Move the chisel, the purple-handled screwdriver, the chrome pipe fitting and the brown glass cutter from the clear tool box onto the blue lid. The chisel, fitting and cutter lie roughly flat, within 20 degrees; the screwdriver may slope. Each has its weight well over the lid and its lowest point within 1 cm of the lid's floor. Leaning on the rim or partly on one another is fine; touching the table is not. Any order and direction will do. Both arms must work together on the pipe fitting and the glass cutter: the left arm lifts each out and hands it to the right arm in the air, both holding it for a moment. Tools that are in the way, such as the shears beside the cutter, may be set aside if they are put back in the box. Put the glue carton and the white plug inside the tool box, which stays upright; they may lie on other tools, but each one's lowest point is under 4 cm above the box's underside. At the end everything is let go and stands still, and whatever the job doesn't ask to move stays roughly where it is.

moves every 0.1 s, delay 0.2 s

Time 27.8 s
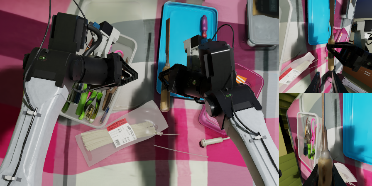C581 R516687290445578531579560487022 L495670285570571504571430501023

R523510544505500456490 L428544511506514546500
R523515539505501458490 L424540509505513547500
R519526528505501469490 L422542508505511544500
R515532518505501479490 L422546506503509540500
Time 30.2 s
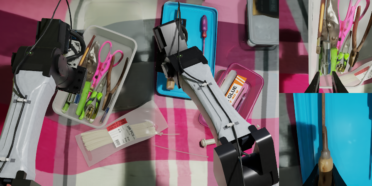C581 R525713306506595530599498488022 L455694287502600505597500474023

R498485505500500500509 L500539498498505500500
R496471511 L500537495497503500500
R494441516502499505500 L500527497
R493418518504499509500 L500521498
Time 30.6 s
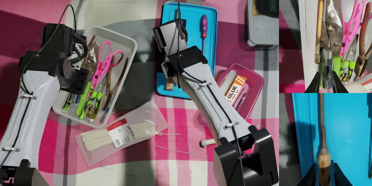C581 R525713306506595529599497488033 L455702289502600507596500472023

R495414500506498520516 L501513498
R498417485508498531516 L499509497
R504434462506498537508 L498507496
R503446450506496540500 L499506496
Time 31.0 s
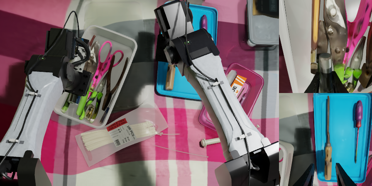C581 R523691308498595531599505489044 L456709289503600507596499471024

R499460445503494541500 L498506496
R496468446501493541500 L498506496
R494470448501493541500 L498506496
R492469447501494541500 L499505497
